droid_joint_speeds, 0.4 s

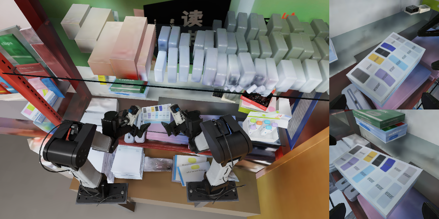R joints 17 97 18 54 -21 -9, 332 -66 59, 70 59 -41, 64 -77 -1, 92. L joints -12 96 19 50 32 15, 327 71 67, 63 -67 -39, -73 -68 0, 92. Camera -133 -47 877, 53 1 -85, -2 -100 -2

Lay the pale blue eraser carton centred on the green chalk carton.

[-0.01, 0.00, 0.00, 0.01, -0.01, 0.00, 0.00, 0.00, -0.01, -0.01, 0.01, -0.05, -0.01, 0.00]
